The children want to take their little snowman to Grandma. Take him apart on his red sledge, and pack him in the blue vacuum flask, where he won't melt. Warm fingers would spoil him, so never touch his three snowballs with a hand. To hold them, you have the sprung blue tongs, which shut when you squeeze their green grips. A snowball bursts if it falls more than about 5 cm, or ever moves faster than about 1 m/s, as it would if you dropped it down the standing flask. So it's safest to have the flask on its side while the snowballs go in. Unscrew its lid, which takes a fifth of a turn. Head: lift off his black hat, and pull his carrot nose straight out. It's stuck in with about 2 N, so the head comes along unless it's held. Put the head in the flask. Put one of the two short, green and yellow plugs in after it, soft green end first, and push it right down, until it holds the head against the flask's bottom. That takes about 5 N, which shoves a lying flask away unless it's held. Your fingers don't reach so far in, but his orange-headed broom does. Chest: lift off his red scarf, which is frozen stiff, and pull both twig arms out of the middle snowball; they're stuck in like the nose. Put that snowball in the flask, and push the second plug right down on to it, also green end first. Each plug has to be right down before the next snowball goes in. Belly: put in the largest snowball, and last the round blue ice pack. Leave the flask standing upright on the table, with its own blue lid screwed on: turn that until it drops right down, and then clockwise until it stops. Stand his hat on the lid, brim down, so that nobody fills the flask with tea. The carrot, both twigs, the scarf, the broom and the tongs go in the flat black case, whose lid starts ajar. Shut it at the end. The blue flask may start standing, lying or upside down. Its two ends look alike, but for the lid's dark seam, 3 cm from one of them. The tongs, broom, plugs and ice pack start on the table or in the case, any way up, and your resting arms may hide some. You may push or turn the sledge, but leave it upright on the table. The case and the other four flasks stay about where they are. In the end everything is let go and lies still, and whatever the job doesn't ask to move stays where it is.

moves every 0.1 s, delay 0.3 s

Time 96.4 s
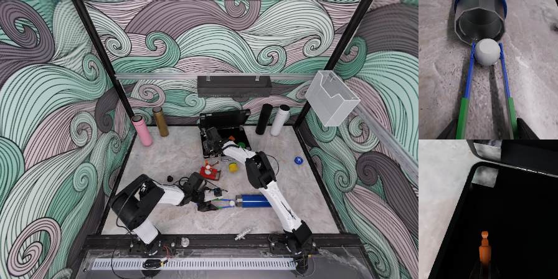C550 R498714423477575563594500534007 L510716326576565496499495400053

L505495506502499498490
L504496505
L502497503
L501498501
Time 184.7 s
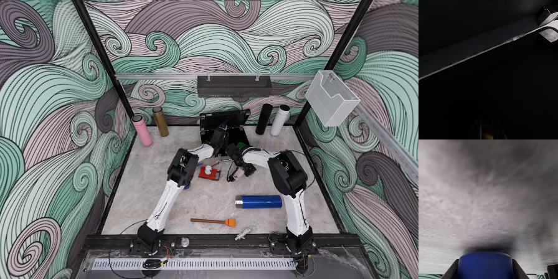C550 R557718374545584531450495586046 L523713432532553578592500462011

L501496501
L501496501
L501496501
L501496500
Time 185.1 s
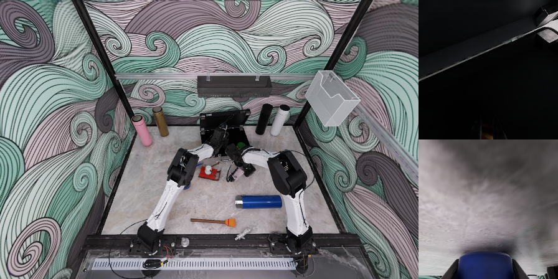C550 R557719374545584531450495587046 L523712432533553578592500461011

L500498500
L500498500
L500498500
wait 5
R501499500500499500526 L500499500500499500540
R501499500500499500526 L500499500500499500540
R501499500500500500518 L500499500501500500540
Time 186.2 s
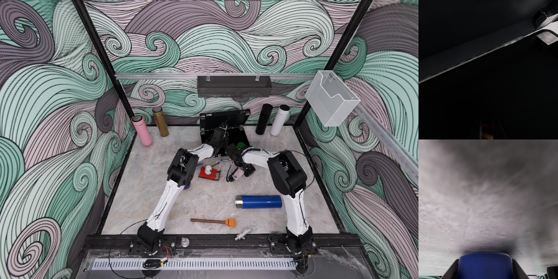C550 R557719374545584531450495586046 L523712433533553578592500461011

L500499500500500500533
L500499499500500500526
L500500499500500500511
hold
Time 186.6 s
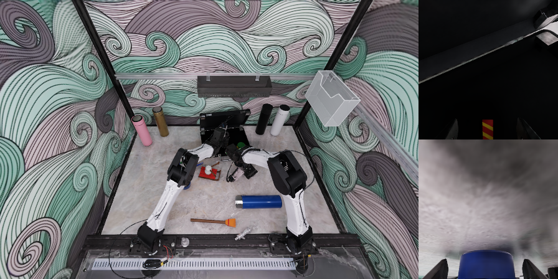C550 R557719374545584531450495586071 L524712433533552579592500461070

hold
hold
hold
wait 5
L503491487498501501500
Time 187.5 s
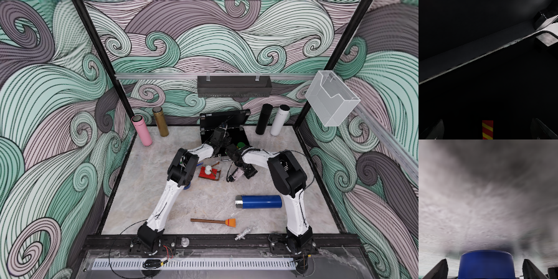C550 R557719374545584531450495586071 L523712433533552578592500461080

L505484474496502502500
L504481475497502502500
L496466481499503501500
L483460488501503500500
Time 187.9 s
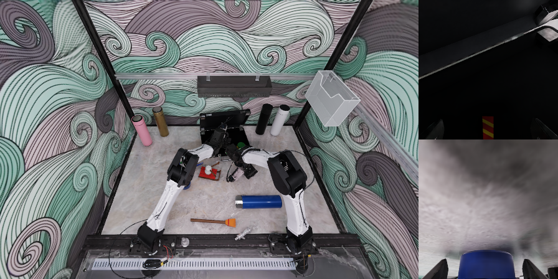C550 R557719374545584531450495586071 L522715430533555577592500461080

L480470492
R497484498 L477475494501504500500
R496470496 L479480493502506500500
R495459496 L482484488502508500500
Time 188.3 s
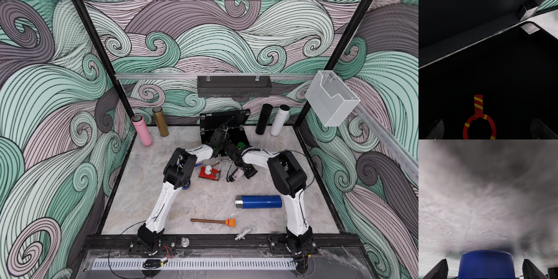C550 R557719374545584531450495586071 L521706423534556575591501458080

R496454500501505504500 L479482486502510500500
R500456501501509506500 L476480484502512500500
R501472504499513508500 L472481482501513501500
R500487506498516510500 L470482481500514501500
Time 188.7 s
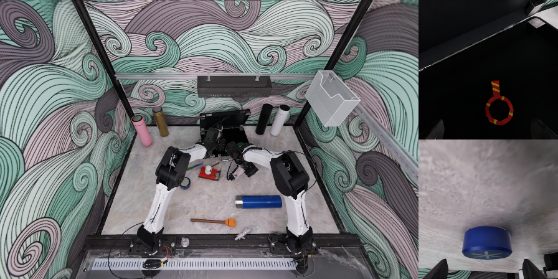C550 R556710375544584531450494586071 L513705420537558573589501454080

R498492511499518512500 L472485479500515501500
R495495514499519514500 L473488476499517501500
R494498515498520514500 L473492473499518502500
R495498515498521515500 L473495472498518502500
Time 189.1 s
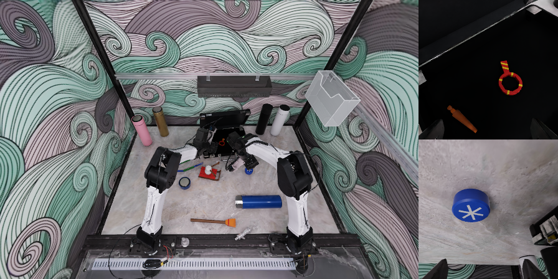C550 R555699379538588529462486591071 L502702414543560568584501446080

R497497515498522515500 L473499470497518503500
R497496515497522516500 L473501469496518503500
R497498515497522516500 L473504468496518503500
R496500515497522517500 L473505467496518503500
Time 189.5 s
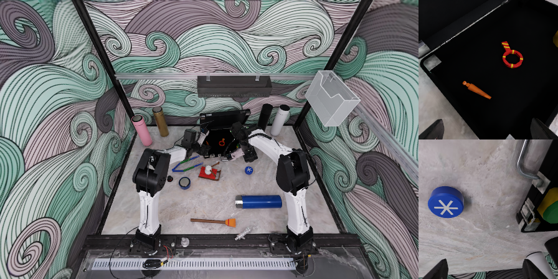C550 R554694387530592526481479596071 L491701407550562561576502435080

R495506514496522517500 L473507466496519503500
R494509515496522517500 L473508466496519502500
R493515517497522517500 L473509466495519502500
R493518518497523517500 L474510464495519502500
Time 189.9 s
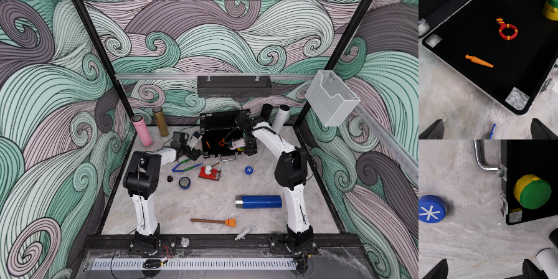C550 R554690394520596522505476597071 L480703400555565552567503426080

R493521519498523518500 L475510463495519502500
R492522522499523518500 L475510461494519501500
R492518517499517514500 L485506470495515500500
R490518521501517515500 L489504472495513499500
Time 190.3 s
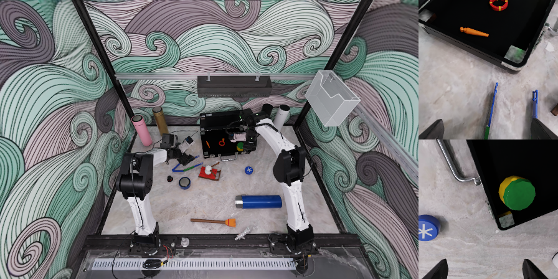C550 R554692400509598519528479594071 L469707393558569542556503417080

R490518524502518516500 L491503473496512499500
R490519527502520517500 L494501478496510498500
R491522527502520517500 L497499483496507497500
R492521525501517515500 L502498487496505497500
